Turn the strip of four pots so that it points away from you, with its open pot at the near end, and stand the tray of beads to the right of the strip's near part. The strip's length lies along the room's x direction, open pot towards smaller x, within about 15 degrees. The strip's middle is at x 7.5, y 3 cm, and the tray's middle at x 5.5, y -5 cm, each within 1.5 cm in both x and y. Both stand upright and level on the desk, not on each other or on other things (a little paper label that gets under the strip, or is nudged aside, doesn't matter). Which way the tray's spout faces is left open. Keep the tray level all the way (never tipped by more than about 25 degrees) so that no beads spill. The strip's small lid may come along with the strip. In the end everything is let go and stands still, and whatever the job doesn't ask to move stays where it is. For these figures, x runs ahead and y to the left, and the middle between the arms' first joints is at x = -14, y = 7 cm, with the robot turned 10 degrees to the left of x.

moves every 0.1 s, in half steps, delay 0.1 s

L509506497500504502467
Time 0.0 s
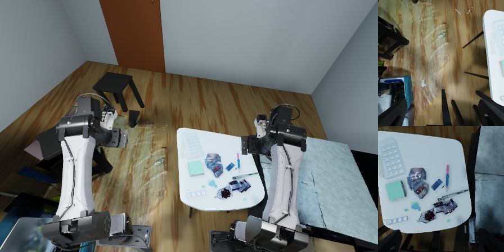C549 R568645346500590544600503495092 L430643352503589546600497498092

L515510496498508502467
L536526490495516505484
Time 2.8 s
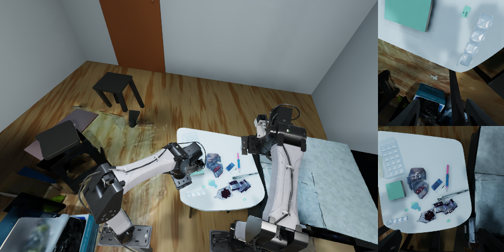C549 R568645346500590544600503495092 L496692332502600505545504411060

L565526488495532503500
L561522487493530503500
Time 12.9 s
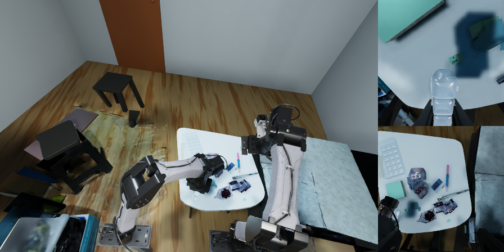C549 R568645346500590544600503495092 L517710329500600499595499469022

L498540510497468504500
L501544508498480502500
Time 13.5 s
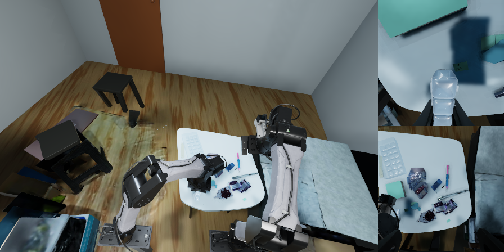C549 R568645346500590544600503495092 L517711330501600499599499484022

L489542502497496504500
L490538500497496504500
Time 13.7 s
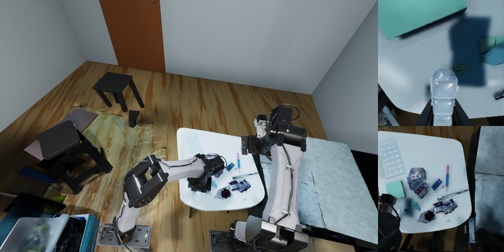C549 R568645346500590544600503495092 L518712330501600499599499484022

L488538500497496506500
L490536500497496506500
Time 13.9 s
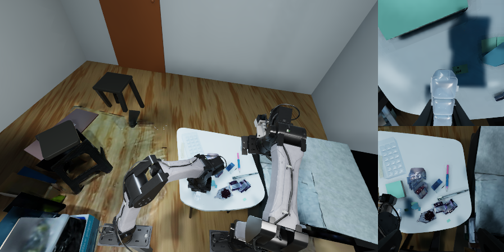C549 R568645346500590544600503495092 L518712330501600499599499485022

L490534500497496506500
L490530500497498506500
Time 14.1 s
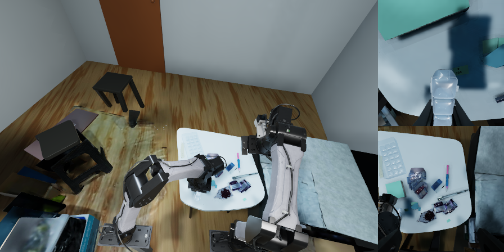C549 R568645346500590544600503495092 L517714330501600499599499485022

L492518501
L498508502
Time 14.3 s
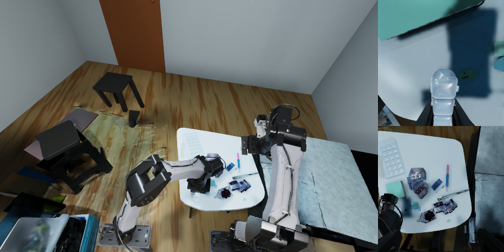C549 R568645346500590544600503495092 L516716330499600498599501486022

hold
hold
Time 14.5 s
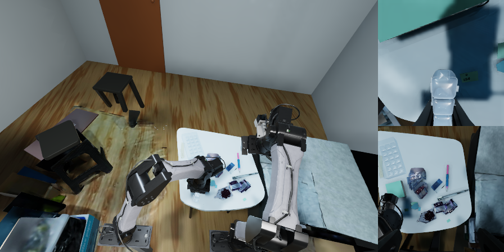C549 R568645346500590544600503495092 L516717330499600498599501486022

L500502500500500500532
L500502500500500500532
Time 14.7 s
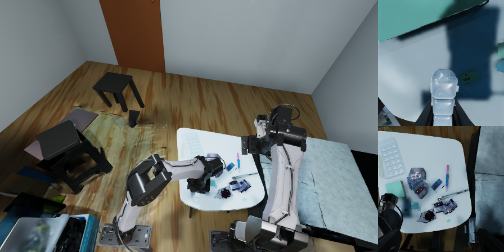C549 R568645346500590544600503495092 L516717330499600498599501486029

L498500500500500500518
hold
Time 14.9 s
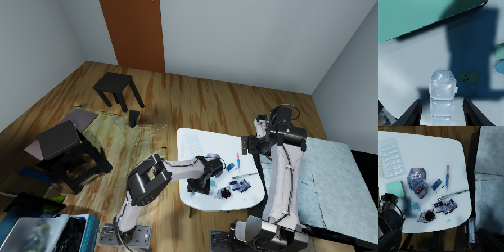C549 R568645346500590544600503495092 L517717330499600498599500486053

hold
hold
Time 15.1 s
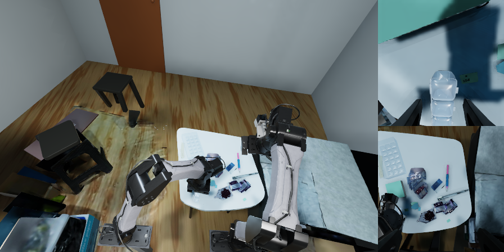C549 R568645346500590544600503495092 L516717330499600498599501486054

R496512497498506502500
R493524495495512503500
R488548486491526507500 L500484500
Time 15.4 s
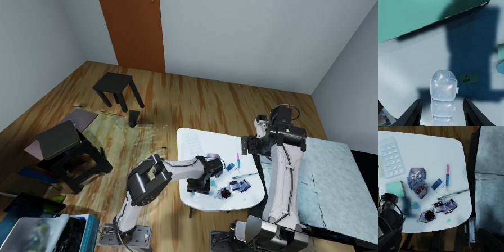C549 R568646346499591542600503494092 L516717330499600498599501486054

R482562483491538507500 L498472500
R481566481491546507500 L500442500
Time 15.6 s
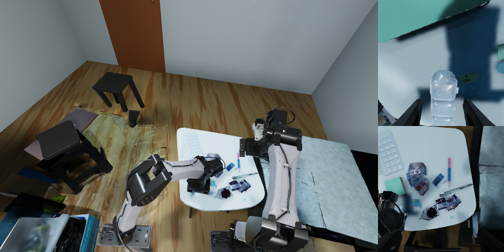C549 R566652345499593537599506489092 L516717330499600498599501486054

R484564483493552505500 L500412500
R495538493500544502500 L502412502
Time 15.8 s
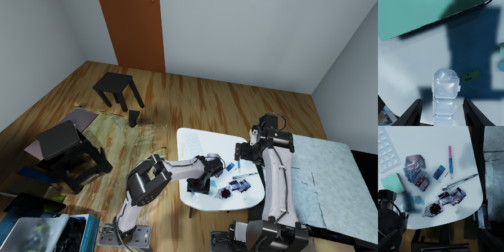C549 R564657343499594533598507483092 L516717330498600498599501486054

R497538493500544502500 L488402500
R495540493500546502500 L468396497
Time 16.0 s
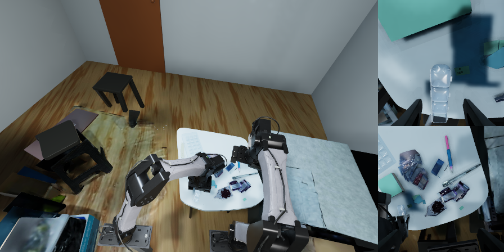C549 R562663341501596528595507470092 L517711331499600498599501486054

R493540491500540502500 L468400497
R492542489498540502500 L451408500
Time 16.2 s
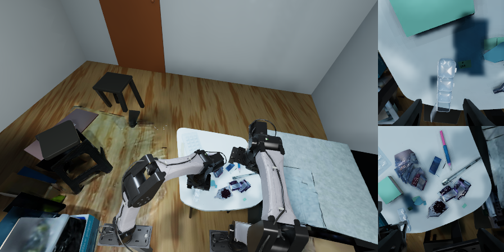C549 R561668340503597525592508462092 L515706331498600498599501488054

R493544491498542502500 L433420499
R492542489498540502500 L425432498
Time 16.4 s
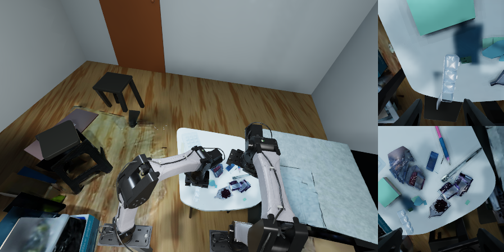C549 R560672339503597522588507454092 L513700332500600498599500489054

R492546489495540503500 L412444494500506502500
R490548488495542503500 L408452491497508504500
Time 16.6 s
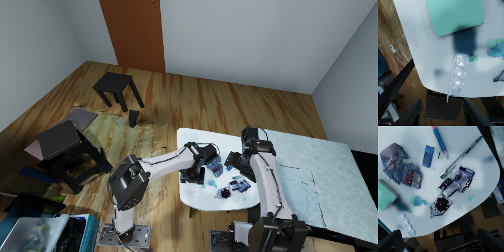C549 R559676337504598519584507446092 L507696333501600499600499490054

R490548488496540501500 L410458492497510504500
R490552488493540503500 L412456494498510502500
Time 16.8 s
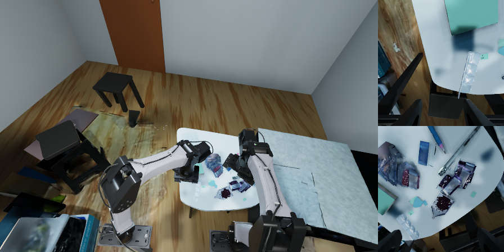C549 R557680336503599516579507439092 L501694334500600499600500491054

R490554488493542503500 L410456492500512502500
R491554491491540503500 L414458490500512502500
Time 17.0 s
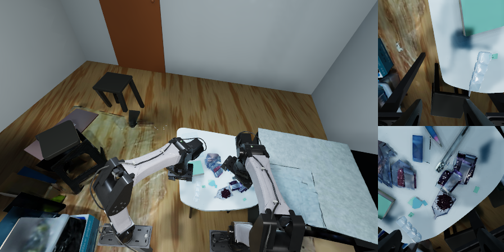C549 R556685335503599513573507432092 L494692335500600499600500491054

R486562488489542502500 L419460489500512502500
R486562488489542504500 L429464489498512502500
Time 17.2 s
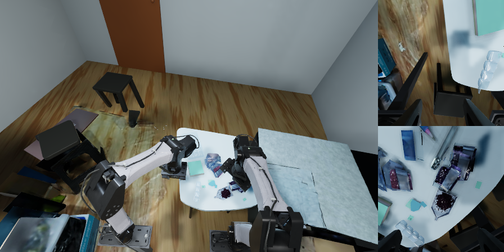C549 R555689334503599510567506426092 L488689335500600499600500491054

R486558486489538504500 L437470488498512502500
R487548490491534505500 L454474486498512502500
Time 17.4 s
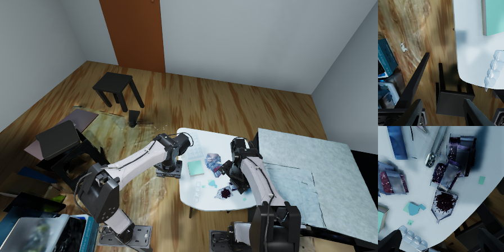C549 R554694333503600507560504420092 L483687336500600499600499491054

R487540492493530505500 L468478483498512502500
R487536492493526505500 L477482482498510502500
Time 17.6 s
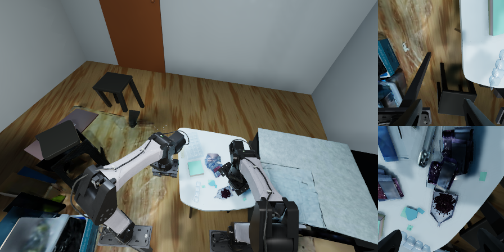C549 R554697332503600505555503416092 L480687336500600499600500491054

R487532490493520503500 L481482483498508502500
R487526490493516503500 L480482485500508502500
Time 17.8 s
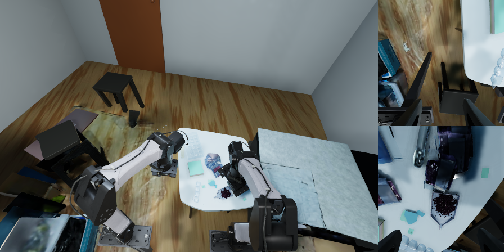C549 R553700332502600504548503412092 L479686336500600498599500489054

R488524488493514503500 L482482485500508500500
R492518489493512503500 L484482485500506500500
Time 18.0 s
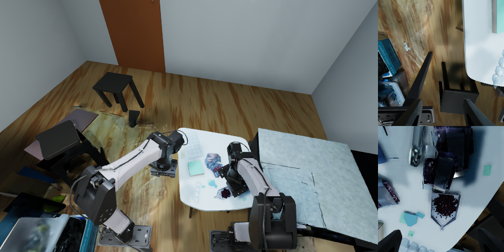C549 R552701332501600503546502411092 L479686336500600498599500489054

R492518489493512503500 L486482486
R492520487491512503500 L488484486
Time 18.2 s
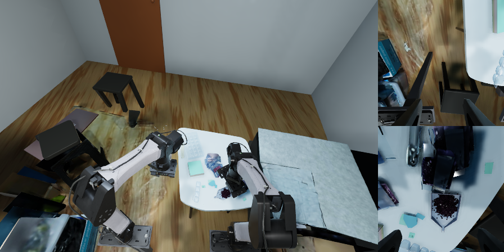C549 R552703332501600503544502410092 L478686336500600498599500489054

R492520485491510503500 L490484486500506500500
R492516485492508501500 L490484486500506500500
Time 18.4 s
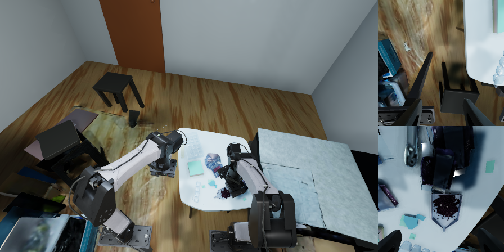C549 R552703332500600503542502409092 L478686336500600498599500489054

R494510487494506501500 L492486487
R494508489494504501500 L493492491
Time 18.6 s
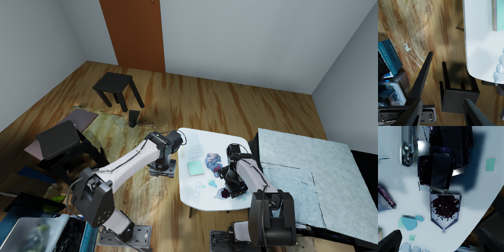C549 R551704331500600502540502408092 L477685335500600498599500488054

R496508487494502501500 L497498495
R496508485494502499500
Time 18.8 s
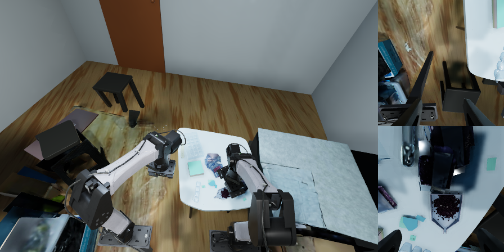C549 R551705332500600502539502408092 L477684334500600498599500487054

R496506487494502499500
R497502491
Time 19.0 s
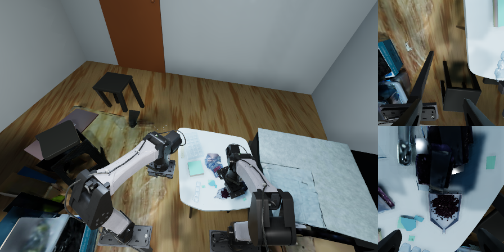C549 R551705331500600501539501408092 L477684334500600498599500486054

R501500494
R503500494
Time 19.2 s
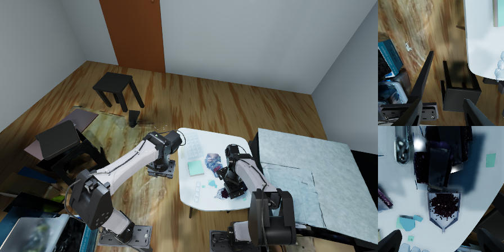C549 R550705331500600500538500408092 L477684334500600498599500486054

R503500496
R501500496
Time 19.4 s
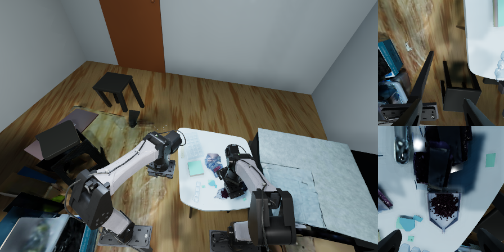C549 R550706331500600500538500408092 L477684334500600498599500486054

R503498496
R503498496
R503498496
R501498496
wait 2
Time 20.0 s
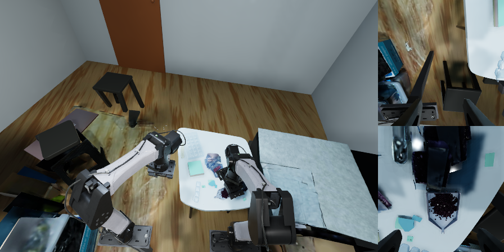C549 R550706330500600499538500408092 L477684334500600498599500486054

hold
hold
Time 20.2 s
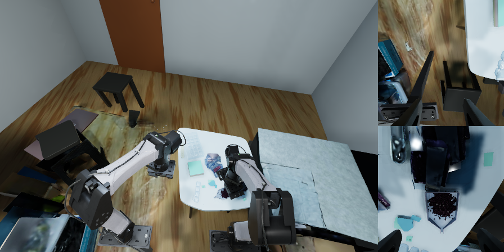C549 R550706330500600499538499408092 L477684334500600498599500486054

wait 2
R500514500
R500528500
R501550496
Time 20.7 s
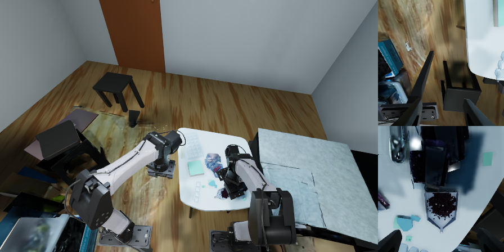C549 R551706329500600498538499408092 L477684334500600498599500486054

R500562500
R499552508506498501500
